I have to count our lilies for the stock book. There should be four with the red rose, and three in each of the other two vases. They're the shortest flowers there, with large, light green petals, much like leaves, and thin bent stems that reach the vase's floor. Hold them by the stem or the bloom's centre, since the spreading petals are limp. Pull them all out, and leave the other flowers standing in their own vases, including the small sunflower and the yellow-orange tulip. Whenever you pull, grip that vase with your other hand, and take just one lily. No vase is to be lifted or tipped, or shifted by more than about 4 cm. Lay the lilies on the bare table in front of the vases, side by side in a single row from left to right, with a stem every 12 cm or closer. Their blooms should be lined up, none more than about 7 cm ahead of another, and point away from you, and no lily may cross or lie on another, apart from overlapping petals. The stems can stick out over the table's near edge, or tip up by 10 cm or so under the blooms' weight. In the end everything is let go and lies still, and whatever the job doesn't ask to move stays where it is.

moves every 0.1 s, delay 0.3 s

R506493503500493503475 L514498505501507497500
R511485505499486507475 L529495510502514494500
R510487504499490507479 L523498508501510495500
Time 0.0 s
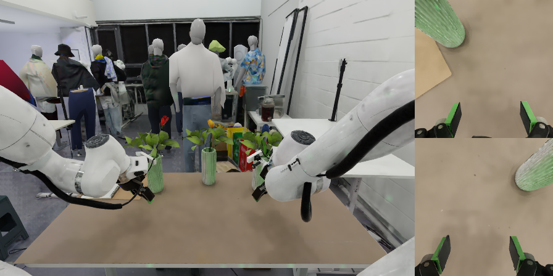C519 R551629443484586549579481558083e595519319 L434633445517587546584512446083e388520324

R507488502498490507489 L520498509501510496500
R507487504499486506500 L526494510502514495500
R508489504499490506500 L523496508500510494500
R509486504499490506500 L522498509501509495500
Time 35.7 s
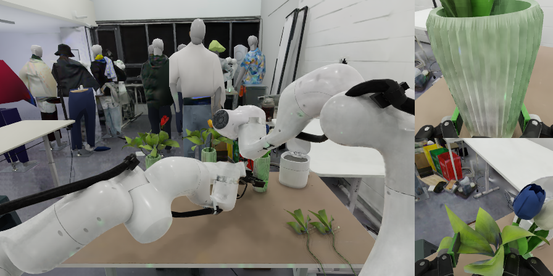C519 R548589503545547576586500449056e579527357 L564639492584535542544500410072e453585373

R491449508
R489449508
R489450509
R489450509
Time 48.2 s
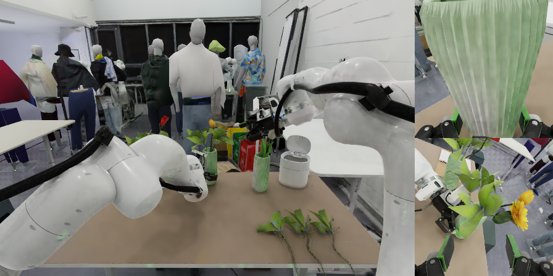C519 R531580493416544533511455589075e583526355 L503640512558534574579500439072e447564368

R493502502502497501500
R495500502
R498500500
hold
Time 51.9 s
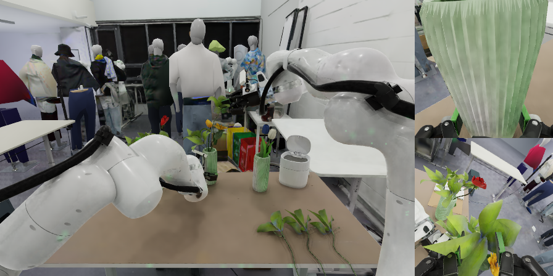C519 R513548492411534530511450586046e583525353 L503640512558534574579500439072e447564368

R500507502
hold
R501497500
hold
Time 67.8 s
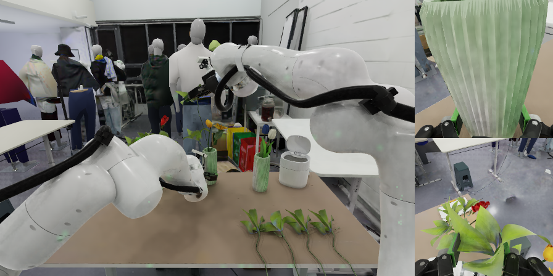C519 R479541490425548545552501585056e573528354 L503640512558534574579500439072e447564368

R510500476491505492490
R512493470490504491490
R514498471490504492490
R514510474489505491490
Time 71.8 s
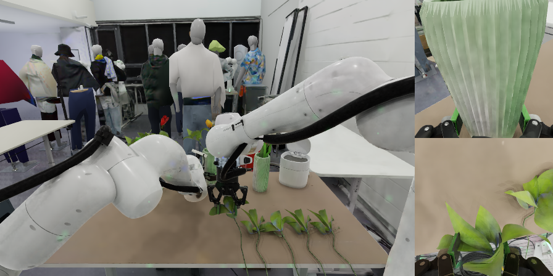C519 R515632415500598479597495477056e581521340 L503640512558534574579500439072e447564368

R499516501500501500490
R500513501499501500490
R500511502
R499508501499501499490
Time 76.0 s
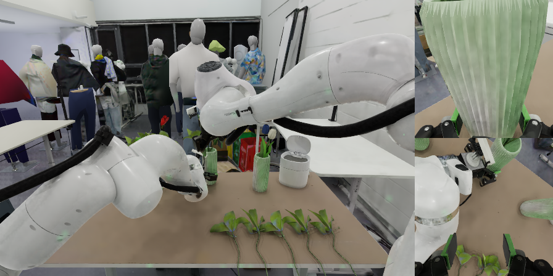C519 R502583450502588547584473547067e585520333 L503640512558534574579500438072e447564368

R495491526508491499500
R495493526507491499500
R492489528508489499500
R495490527507491500500
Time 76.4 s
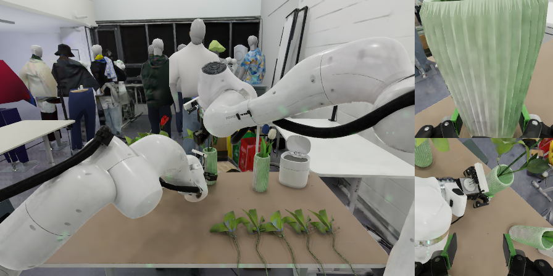C519 R499579461496582557576466555067e583520336 L503640512558534574579500438072e447564368

R494492526508491499500
R491490528509488499500
R495491526507491499500
R494496527507491499500
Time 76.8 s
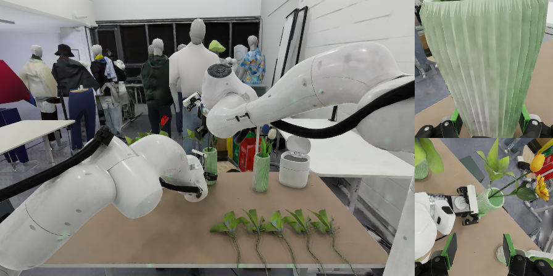C519 R497575472488576564567458561067e581522341 L503640512558534574579500438072e447564368

R490496525508489499500
R493498526507491500500
R495503520505493500500
R492503513504494500500
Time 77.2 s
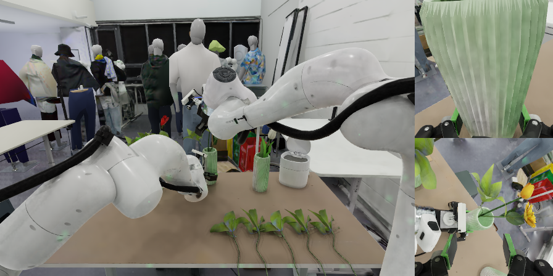C519 R494572483480568570556449565067e578523345 L503640512558534574579500438072e447564368

R494505511504495500500
R496504511503496500500
R496502508502497500500
R497501506502498500500
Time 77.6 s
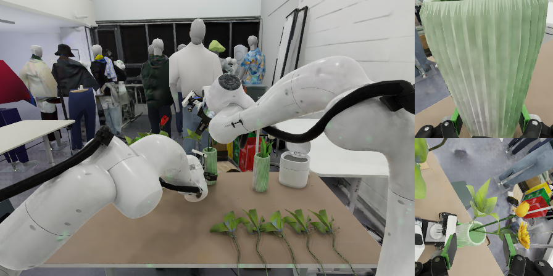C519 R492573491473563573549444566067e575526351 L503640512558534574579500438072e447564368

R496501506502498500500
R496502506502497500500
R497502507502497500500
R498501505
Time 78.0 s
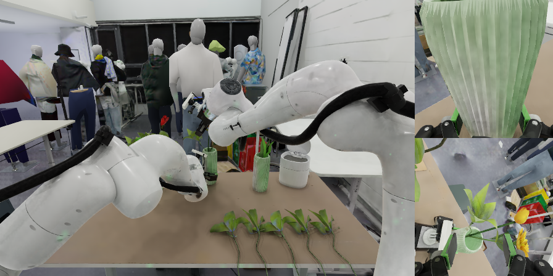C519 R491575495471561574546441567067e574527353 L503640512558534574579500438072e447564368

R499500502
hold
hold
hold
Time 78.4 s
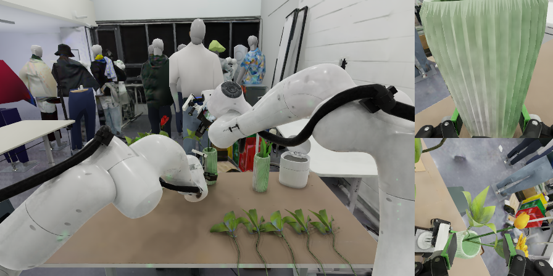C519 R490576497469559574544440567067e573528355 L503640512558534574579500438072e447564368

hold
R503506501501499506500
R508512504501498512500
R505518512501497510500
R496518518501498506500
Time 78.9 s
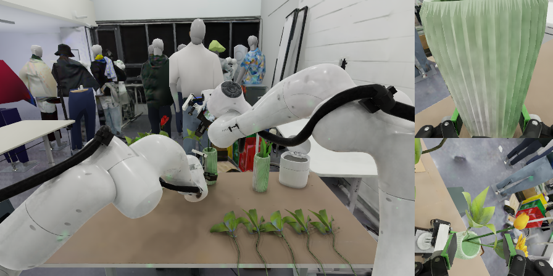C519 R490576497468559574545441567067e573529356 L503640512558534574579500438072e447564368

R484514521500499503500
R485515523
R489512522
R489511518
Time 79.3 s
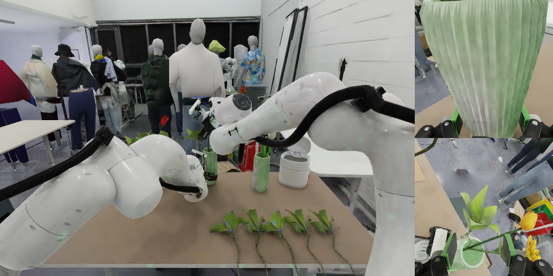C519 R490583502459554574550446567067e573531361 L503640512558534574579500438072e447564368

R494505510500500500460
R497501504500500500460
R499499500500500500460
R499500500500500500460
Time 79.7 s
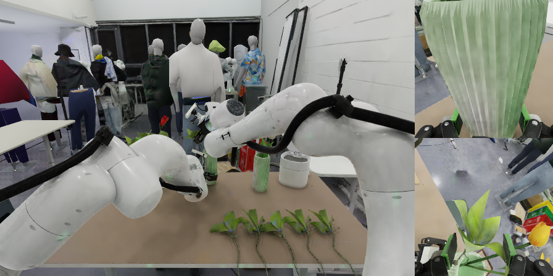C519 R486588510459553574551446567066e569537369 L503640512558534574579500438072e447564368

R499501501500500500460
R498502501500500500460
R498487501500500500460
R498472501500500500460
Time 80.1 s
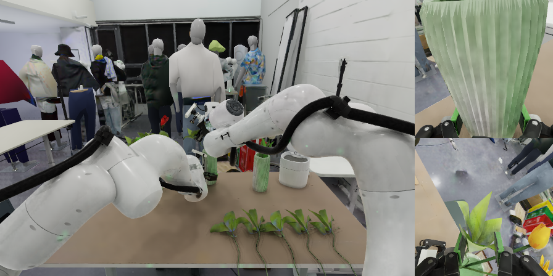C519 R486588511459553574551446567043e569538370 L503640512558534574579500439072e447564368

R497455502
R497451503
R493450505500500500460
R491450506500500500467
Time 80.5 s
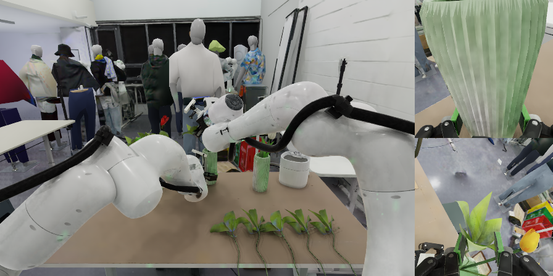C519 R485580511459553574551446567042e569538369 L503640512558534574579500439072e447564368

R489448506500500500470
R490448507499500499478
R489448506500500499487
R500500500
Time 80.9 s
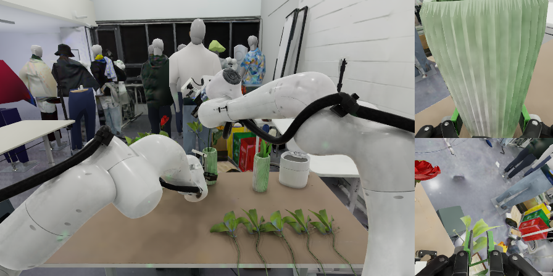C519 R482558513459553574551446567017e569537368 L503640512558534574579500439072e447564368

R500500500
hold
R500480500
hold
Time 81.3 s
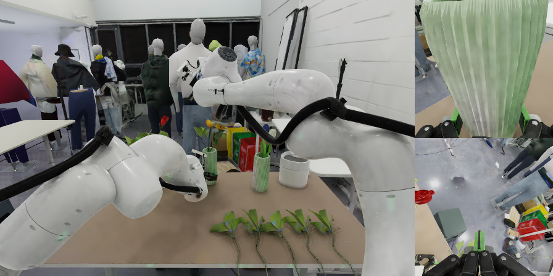C519 R480547514459554574550446567000e567540371 L503640512558534574579500439072e447564368

R499504502
R501499501
R501496499
hold
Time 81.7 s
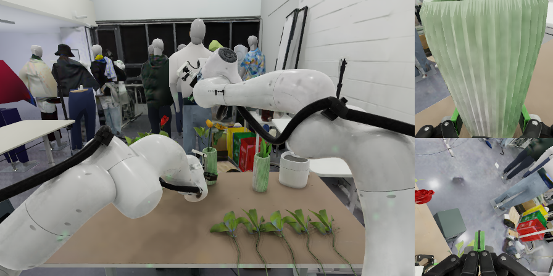C519 R479545514459553574550445567000e567540370 L503640512558534574579500439072e447564368

hold
hold
hold
hold
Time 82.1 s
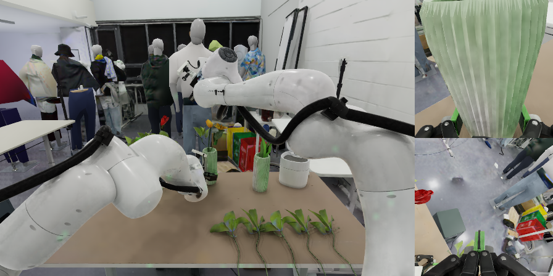C519 R480544514459553574550445567000e567539370 L503640512558534574579500439072e447564368

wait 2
R512506493500498499540
R524513486501496498540
R531516481501495498540
R528517481501495498540
R524520483501495498540
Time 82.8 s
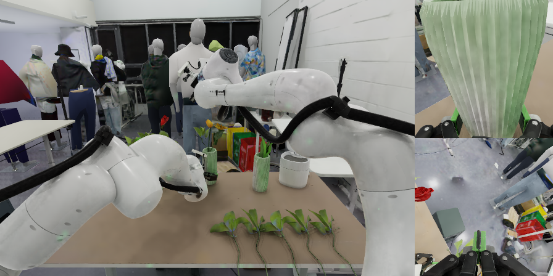C519 R482546513459553574549444567008e569538369 L503640512558534574579500439072e447564368

R524520484501496499532
R523522483501496499522
R522523484501495498513
R520522487501496498500
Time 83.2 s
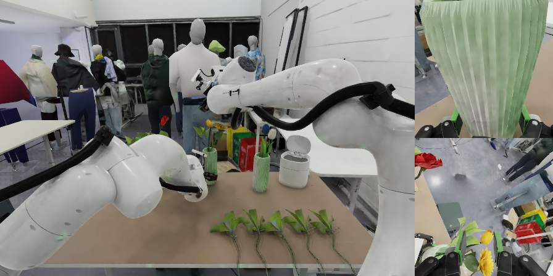C519 R494553506456553572543442569046e577529360 L503640512558534574579500439072e447564368

R517522491502496499500
R511522492501496499500
R510522495501497499500
R506511497
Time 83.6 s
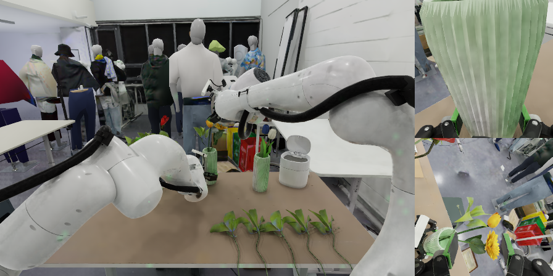C519 R503562501454554571537439570064e582526354 L503640512558534574579500439072e447564368

R499508501
R497509504
R496511506500499499500
R497508505
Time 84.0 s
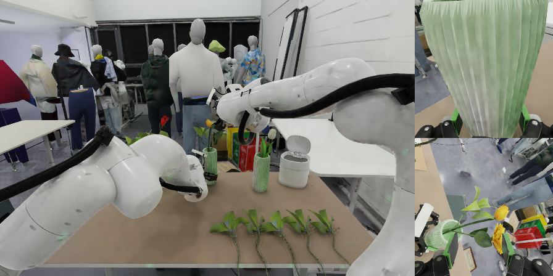C519 R506569500452553570534438571064e583526354 L503640512558534574579500439072e447564368

R497505503
R498505503501499500500
R497506504
R497506504
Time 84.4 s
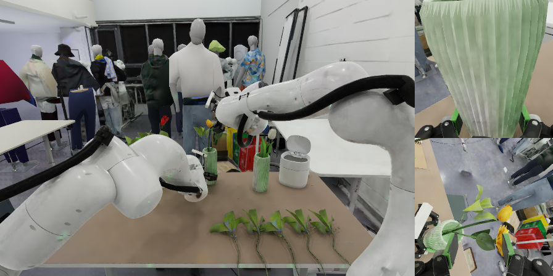C519 R505573502452554569533438571064e582527357 L503640512558534574579500439072e447564368

R498503503
hold
hold
hold
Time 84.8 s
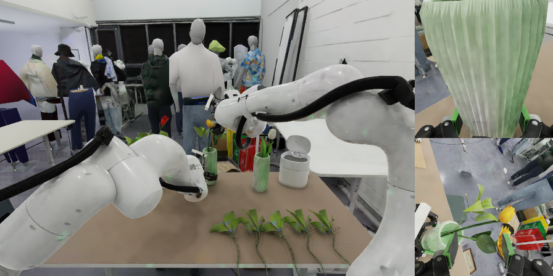C519 R504575504451553569533438571064e582528359 L503640512558534574579500439072e447564368

hold
R495510501505503502500
R491519503510508505500
R486526510509508506500
R485522517506505504500
R488511528502502501500
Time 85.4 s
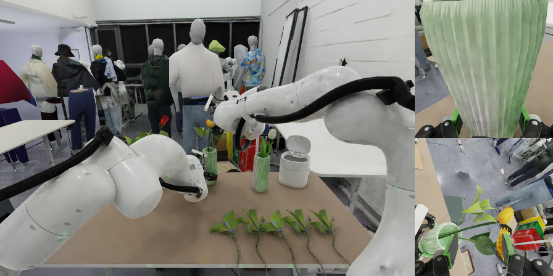C519 R503577505453549573537435567064e581529361 L503640512558534574579500439072e447564368

R485511530
R488508519
R491508521
R490510524
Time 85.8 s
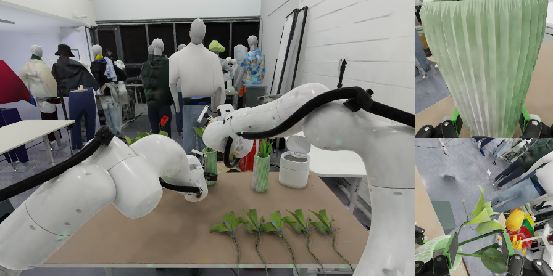C519 R497586512456541579543432559064e574536370 L503640512558534574579500439072e447564368

R484512526
R486511524
R494504513500500501460
R498499505500500501460
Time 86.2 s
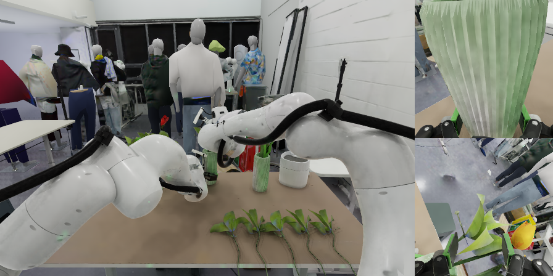C519 R492590521456541579543432560064e568544376 L503640512558534574579500439072e447564368

R501499500500500500460
R500500500500500500460
R501502501500500499460
R501502502500500499460
